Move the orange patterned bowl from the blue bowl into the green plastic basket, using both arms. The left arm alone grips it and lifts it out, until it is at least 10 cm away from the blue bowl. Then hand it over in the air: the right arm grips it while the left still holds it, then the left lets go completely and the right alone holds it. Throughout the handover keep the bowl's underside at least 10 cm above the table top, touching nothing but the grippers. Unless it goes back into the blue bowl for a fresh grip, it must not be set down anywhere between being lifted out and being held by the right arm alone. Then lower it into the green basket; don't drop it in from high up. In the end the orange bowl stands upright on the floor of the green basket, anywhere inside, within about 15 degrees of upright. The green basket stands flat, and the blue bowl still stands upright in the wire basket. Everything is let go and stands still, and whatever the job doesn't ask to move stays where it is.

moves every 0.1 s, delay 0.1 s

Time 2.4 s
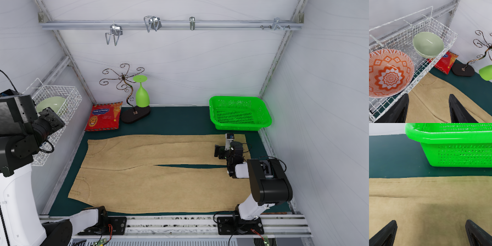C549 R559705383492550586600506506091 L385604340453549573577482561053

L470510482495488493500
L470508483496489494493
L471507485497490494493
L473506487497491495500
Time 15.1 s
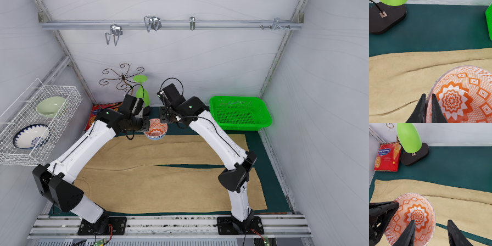C549 R483637378468573560595523522043 L455655378518580557598485490009

L505488504504500497492
L504488504504500497492
L505488504504500497492
L505489504504500497492
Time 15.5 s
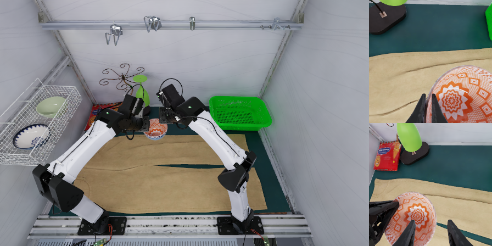C549 R482637377468573560595523522043 L455655378518580557598485490009

L505488504504500497492
R499506501498500501500 L504489504504500497492
R497512501496500503500 L505488504504500497492
R495524504494500504492 L505489505504500497492
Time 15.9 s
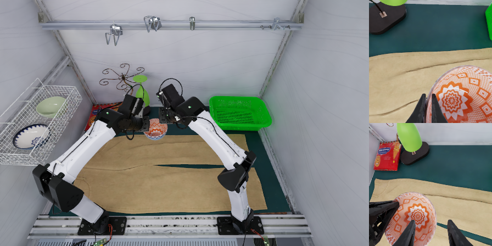C549 R482638377468574559595523522043 L455655378518580557598485490009

R494533507493500504492 L505488504504500497492
R494527508496500505491 L504488504504500497492
R495515509500501506495 L504489504504500497492
R497504510503501507495 L505488504504500497492
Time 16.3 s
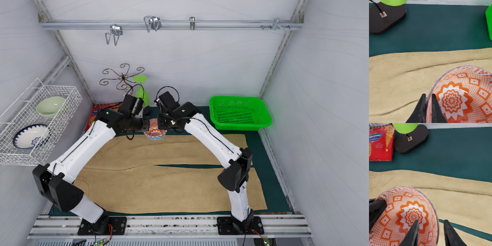C549 R479652377469580551595524521032 L455655378518580557598485490009

R499497509504501507500 L505488504504500497492
R501491507505501506500 L504488504504500497492
R503487506505501506500 L505488504504500497492
R505484505505501505470 L505489504504500497492
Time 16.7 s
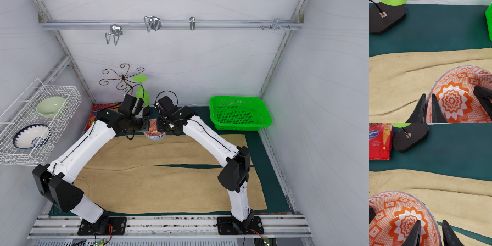C549 R477657379467579551594525521029 L455655378518580557598485490009

R506484503504501505470 L505488504504500497492
R503483502504500505488 L505489505504500497492
R504484502504500504489 L504489504504500497493
R503484501504500504489 L504489504504500497493
